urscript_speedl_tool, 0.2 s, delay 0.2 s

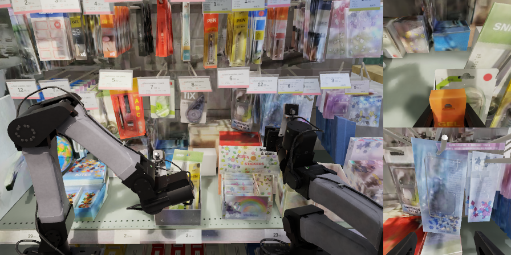R 273 333 770, 17 -10 98, 99 1 -17, 70. L -96 491 712, 0 36 93, 100 -1 1, 34. Camera 609, 0 39 92, 100 1 0

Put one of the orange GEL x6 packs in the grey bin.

speedl(in_tool([0.000, 0.000, 0.000, 0.00, 0.00, 0.00]), a=5) # right
rq_move(62) # right
speedl(in_tool([-0.001, 0.003, 0.002, 0.00, 0.00, 0.00]), a=5) # left
rq_move(128) # left
